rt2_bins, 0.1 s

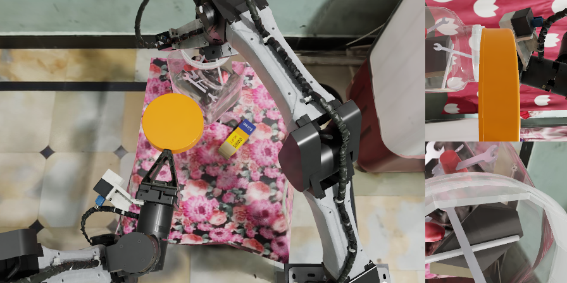R 483 -28 234, 38 10 -92, 90 20 39, 16. L 222 53 258, 99 -15 3, -3 -1 100, 19. Camera 32 -37 919, 32 1 -95, 0 -100 -1

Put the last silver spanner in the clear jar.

0 128 130 125 126 129 129 255 128 128 128 128 128 128 255
